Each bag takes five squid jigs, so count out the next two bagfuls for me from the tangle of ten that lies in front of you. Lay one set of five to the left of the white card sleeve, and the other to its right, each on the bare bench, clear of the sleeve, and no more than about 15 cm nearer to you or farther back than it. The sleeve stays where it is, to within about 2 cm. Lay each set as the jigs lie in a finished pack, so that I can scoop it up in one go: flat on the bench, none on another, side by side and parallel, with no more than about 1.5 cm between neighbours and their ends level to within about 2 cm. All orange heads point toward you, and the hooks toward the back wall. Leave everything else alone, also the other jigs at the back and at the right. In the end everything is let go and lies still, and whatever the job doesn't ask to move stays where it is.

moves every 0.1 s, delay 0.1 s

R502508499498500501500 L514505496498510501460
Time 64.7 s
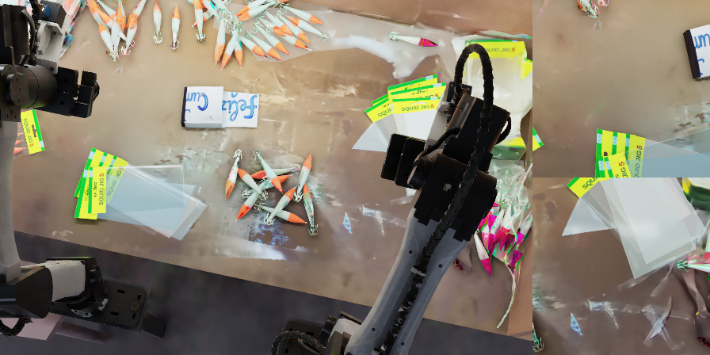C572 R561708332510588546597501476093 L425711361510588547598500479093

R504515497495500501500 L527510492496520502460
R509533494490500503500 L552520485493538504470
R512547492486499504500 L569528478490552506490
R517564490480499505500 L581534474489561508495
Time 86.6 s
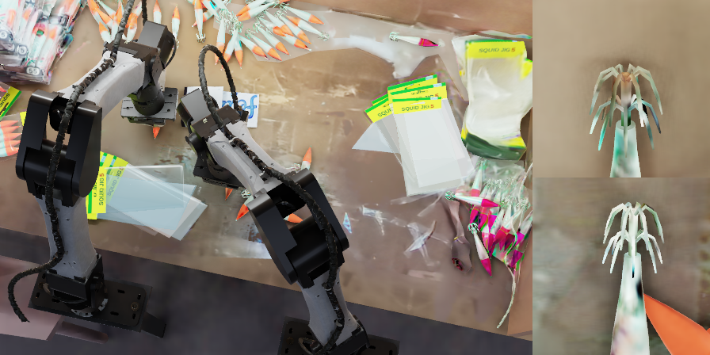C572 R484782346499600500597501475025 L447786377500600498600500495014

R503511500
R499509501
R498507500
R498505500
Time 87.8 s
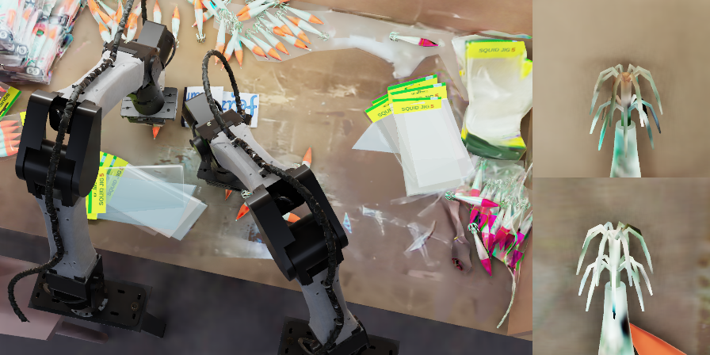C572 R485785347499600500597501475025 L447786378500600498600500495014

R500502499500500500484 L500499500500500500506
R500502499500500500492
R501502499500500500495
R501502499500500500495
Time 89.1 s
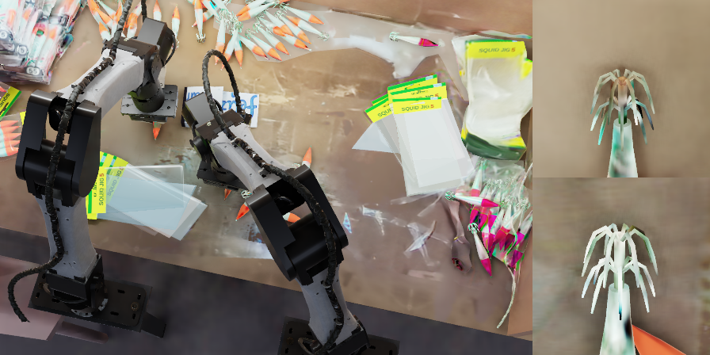C572 R485785346499600499597501475015 L447783379500600499600500495021

R505435509501499500500 L492435495
R509419517502497501500 L485426491
R524433535502494501500 L478437486
R539456546500492500500 L475453481495501502500
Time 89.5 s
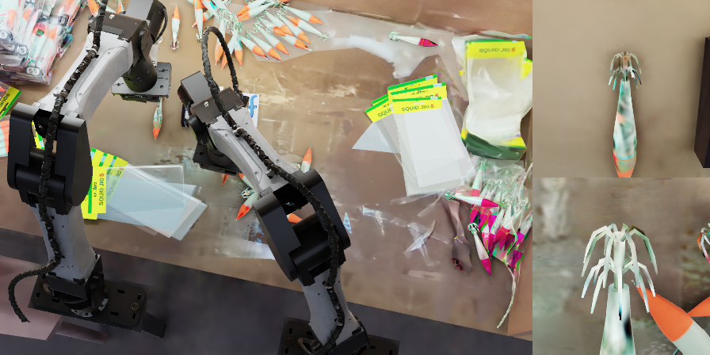C572 R485767355497600503597504476015 L445762382502600505600499496021

R549484551497489498500 L482477479493502502500
R548505553494486496500 L490491482494502502500
R542515550494484497500 L497497486496502501500
R538512550496484498500 L499497491
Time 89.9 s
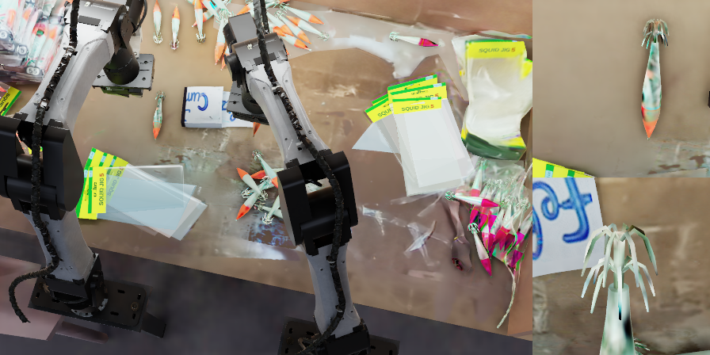C572 R502766377498600502598503481015 L440757379500600500600500495021

R525512532497486499500 L499497492
R514516515498489499500 L499497493
R505511497496492499500 L500497494
R499504495498494499500 L500499495
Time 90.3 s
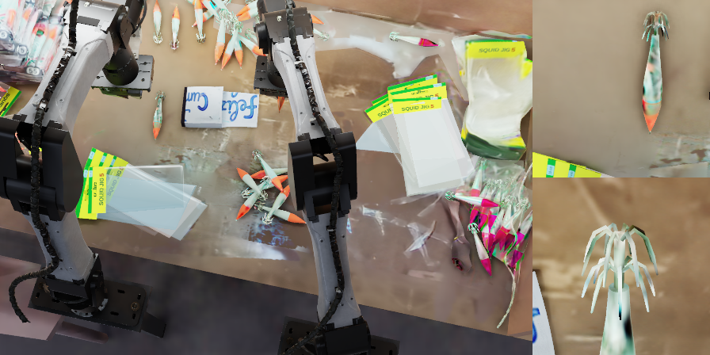C572 R509772386498600500600502491014 L440756378500600500600500495021

R498500498499497500500 L500501496
R498499498 L500502497
R498499499 L501502499
R498499499
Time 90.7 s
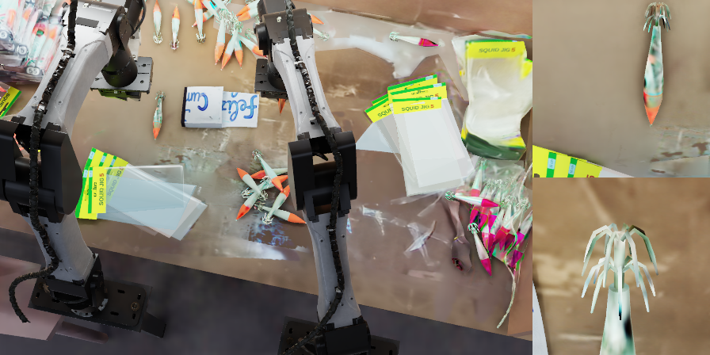C572 R509772386498600500600502493014 L440756377500600499600500494021

R498499499
R498498499
R498497500
R498497500
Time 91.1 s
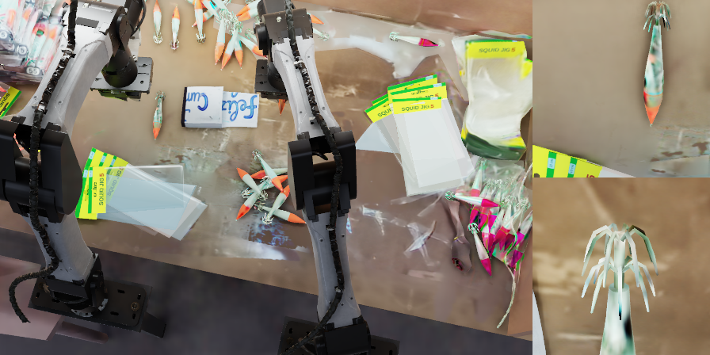C572 R509772386498600499600501493014 L440756377500600499600500494021

R498498500
hold
hold
hold
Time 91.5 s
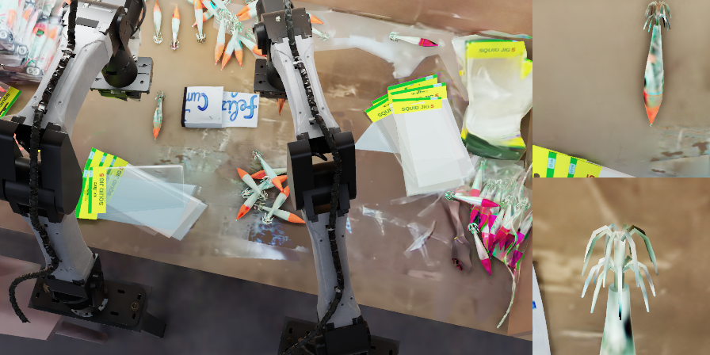C572 R508772386498600499600502494014 L440756377500600499600500494021

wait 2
R501511500500499500500
R503523501
R503529501
R502527505
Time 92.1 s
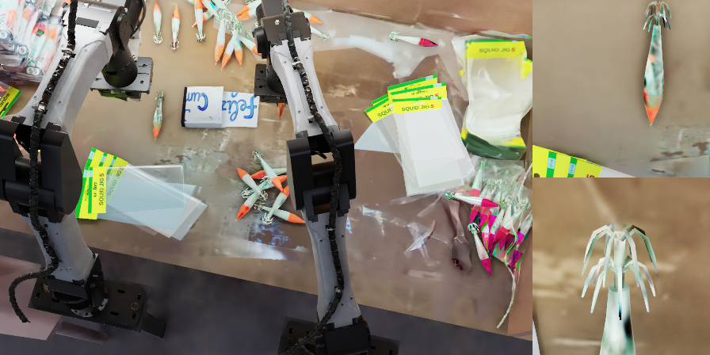C572 R509778384499600495600500494014 L440756377500600499600500494021

R501519509505499501500
R501513510505499501500
R501508509505500501500
R501505508504500500500
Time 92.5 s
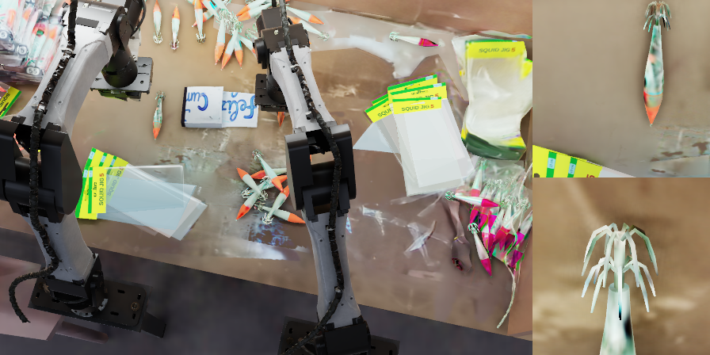C572 R509784385499600497600501496014 L440756377500600499600500494021

R501505505
R500505504
R501504503
R501503502
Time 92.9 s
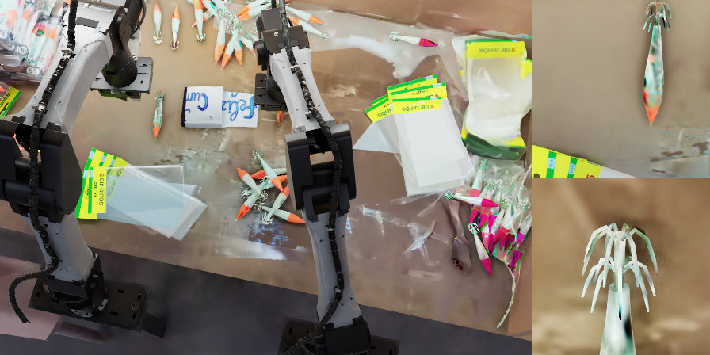C572 R508785385499600498600501496014 L440756377500600499600500494021

R501502502
R501502501
R501502501
R501501501
